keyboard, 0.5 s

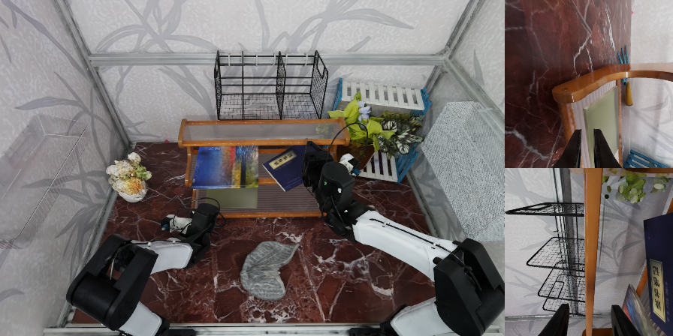R 158 593 555, -14 6 99, 1 100 -6, 41. L -170 822 485, -16 56 81, 11 -81 58, 14. Camera 885, 0 77 64, 100 0 0

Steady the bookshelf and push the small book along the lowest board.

R> x1 L> a6 f11 w23 k2 q1 x14
